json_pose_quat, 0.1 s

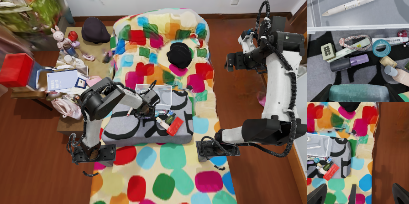R 273 -352 474, 47 1 -88, 1 -100 0, 94. L 241 50 97, 23 -9 -97, -16 -99 5, 71. Camera -174 21 996, 48 -2 -88, -4 -100 0
{"right": {"position": [0.273, -0.352, 0.474], "rotation": [0.003, -0.970, -0.007, -0.242], "gripper": 0.094}, "left": {"position": [0.241, 0.050, 0.097], "rotation": [0.035, 0.990, -0.075, 0.118], "gripper": 0.071}}

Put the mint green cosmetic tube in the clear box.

{"left": {"position": [0.268, 0.048, 0.135], "rotation": [0.039, 0.992, -0.073, 0.096], "gripper": 0.060}}
